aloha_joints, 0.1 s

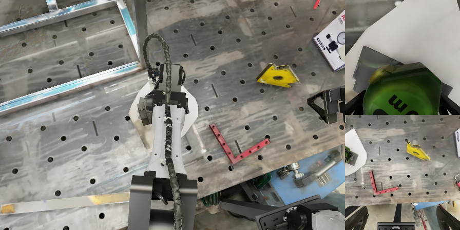R joints -13 77 97 -85 -6 -11, 270 -251 267, 43 1 -90, -1 -100 -2, 93. L joints -21 118 83 -40 -5 -21, 415 70 -5, 26 0 -96, 2 -100 0, 93. Camera 197 147 743, 25 -13 -96, -28 -96 6
[-0.368, 2.061, 1.443, -0.705, -0.092, -0.373, 1.00, -0.221, 1.350, 1.698, -1.489, -0.107, -0.184, 1.00]

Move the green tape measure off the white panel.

[-0.369, 2.063, 1.433, -0.696, -0.099, -0.372, 1.00, -0.221, 1.350, 1.698, -1.489, -0.107, -0.184, 1.00]
